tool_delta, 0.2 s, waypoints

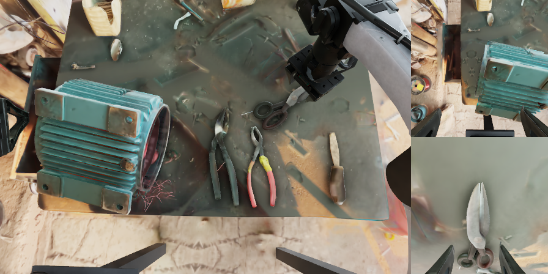R 206 611 290, -3 100 -4, 60 -1 -80, 51. L -299 353 131, 0 89 46, 100 2 -3, 92. Camera 658, -2 96 28, 100 2 0

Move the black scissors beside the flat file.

R512502493500503505501 L500500500500500500501
